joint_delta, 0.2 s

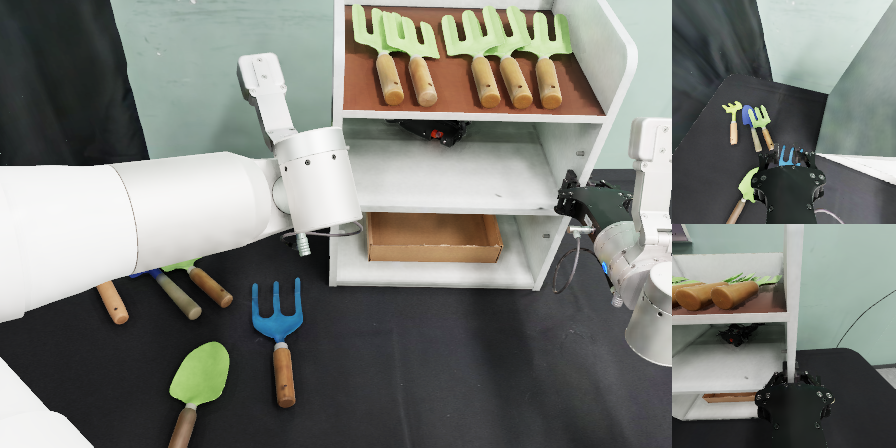R joints 11 13 -27 -111 24 33 -38, 553 -149 216, 98 -5 -21, -5 -100 0, 11. L joints -101 48 113 -107 -135 0 72, 531 258 193, 63 28 -73, 35 -94 -5, 29. Camera 0 197 719, 69 -5 -72, -4 -100 3

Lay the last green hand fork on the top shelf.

R500500500500500500500489 L524489508540495489495501
